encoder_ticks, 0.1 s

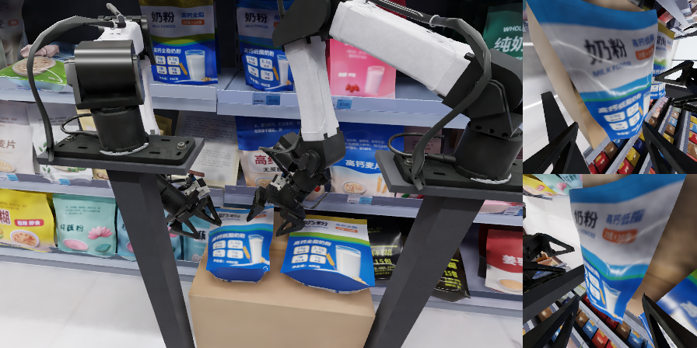R joints 50 165 53 44 -25 46, 154 47 -214, -11 54 -83, 12 -82 -55, 83. L joints 23 178 52 14 40 35, 146 196 -239, -2 -70 -72, -7 -71 70, 83. Camera -362 3 282, 83 9 -56, 12 -99 1
2612,3929,2652,2548,1759,2570,83,2304,4072,2639,2209,2505,2448,83

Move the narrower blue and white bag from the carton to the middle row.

2614,4027,2731,2558,1742,2561,83,2233,4138,2675,2260,2541,2357,83
